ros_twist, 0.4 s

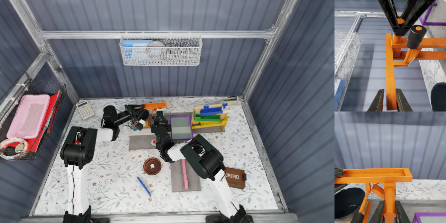R 490 -11 148, 100 3 -2, 3 -100 0, 13. L 534 83 162, 54 -84 0, 0 0 -100, 16. Camera -113 -45 925, 63 0 -78, -2 -100 -1

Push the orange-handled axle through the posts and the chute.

right_twist: {linear: {x: 0.001, y: 0.001, z: 0.000}, angular: {x: 0.01, y: -0.01, z: 0.00}}
right_gripper: {position: 0.031}
left_twist: {linear: {x: 0.000, y: 0.000, z: 0.001}, angular: {x: 0.00, y: 0.00, z: 0.00}}
left_gripper: {position: 0.056}
